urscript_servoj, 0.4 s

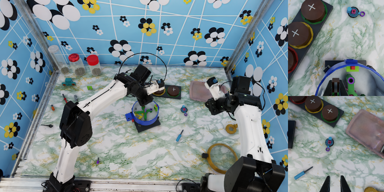R joints -13 80 71 -53 -21 -33, 341 -325 193, 51 24 -82, 42 -91 0, 15. L joints -38 126 115 -52 13 25, 398 -56 130, 20 -46 -87, -92 -40 0, 10. Camera -93 -31 884, 56 1 -83, 2 -100 1
servoj([-0.2318, 1.3905, 1.2416, -0.9252, -0.3694, -0.5838]) # right
rq_move(213) # right
servoj([-0.6661, 2.1905, 2.0083, -0.9012, 0.2345, 0.4389]) # left
rq_move(228) # left

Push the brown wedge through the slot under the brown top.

rq_move(215) # right
servoj([-0.6647, 2.1853, 1.9477, -0.8451, 0.2345, 0.4376]) # left
rq_move(255) # left
